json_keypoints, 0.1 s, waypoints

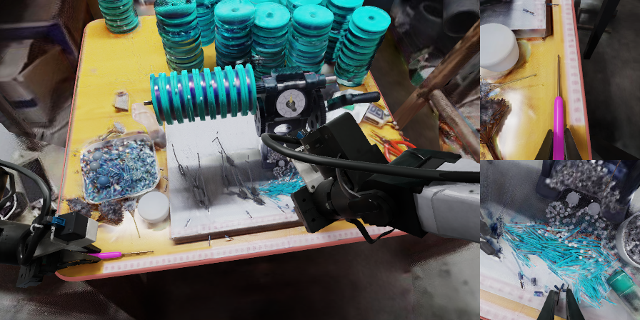R 279 -146 32, 37 17 -91, 42 -91 0, 9. L 215 209 15, 1 -71 -70, -100 -3 1, 9. Camera 43 -4 560, 53 -6 -85, -7 -100 2
{"right": {"points": [234.2, -166.1, 141.3, 272.7, -132.6, 31.7, 284.9, -159.0, 31.8]}, "left": {"points": [214.1, 294.4, 98.6, 201.0, 208.2, 14.9, 229.9, 209.1, 14.5]}}

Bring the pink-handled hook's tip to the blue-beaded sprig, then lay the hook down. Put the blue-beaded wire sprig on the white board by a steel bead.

{"right": {"points": [230.0, -170.0, 131.0, 269.1, -139.0, 21.2, 279.0, -160.7, 21.2]}, "left": {"points": [214.4, 293.5, 99.5, 203.5, 208.3, 14.9, 227.5, 209.0, 14.5]}}
